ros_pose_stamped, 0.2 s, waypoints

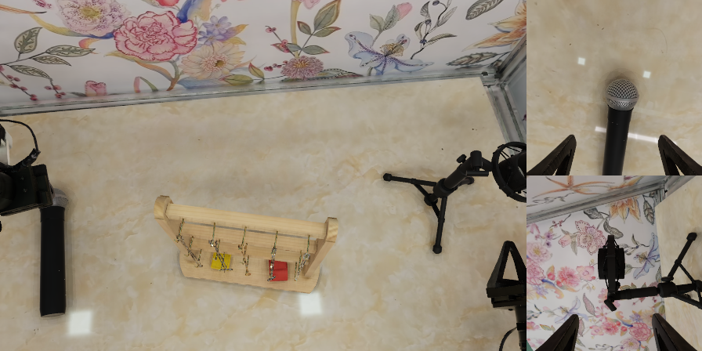R 343 -396 166, 99 -17 1, 5 21 -98, 66. L 507 380 110, 23 5 -97, 20 -98 -1, 80. Camera 233 -2 766, 39 -3 -92, -9 -100 -1
right_pose: {position: {x: 0.3432, y: -0.3962, z: 0.1664}, orientation: {x: -0.391, y: 0.583, z: -0.491, w: 0.516}}
right_gripper: {position: 0.0663}
left_pose: {position: {x: 0.5070, y: 0.3796, z: 0.1098}, orientation: {x: -0.988, y: -0.100, z: -0.116, w: 0.015}}
left_gripper: {position: 0.0801}

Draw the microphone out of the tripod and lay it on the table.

right_pose: {position: {x: 0.3433, y: -0.3960, z: 0.1697}, orientation: {x: -0.389, y: 0.580, z: -0.492, w: 0.520}}
right_gripper: {position: 0.0665}
left_pose: {position: {x: 0.5032, y: 0.3788, z: 0.1072}, orientation: {x: -0.989, y: -0.101, z: -0.109, w: 0.013}}
left_gripper: {position: 0.0803}
